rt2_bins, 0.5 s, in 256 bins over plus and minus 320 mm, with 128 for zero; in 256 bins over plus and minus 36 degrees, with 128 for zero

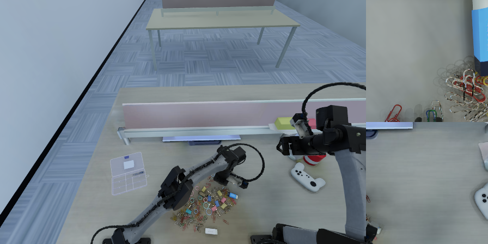R 272 -352 308, 48 0 -88, 0 -100 0, 93. L 267 -132 20, -1 -9 -100, -84 54 -4, 13. Camera -70 63 839, 68 0 -73, -2 -100 -2

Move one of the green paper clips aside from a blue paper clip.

0 128 128 128 128 128 128 0 127 128 125 130 130 128 222
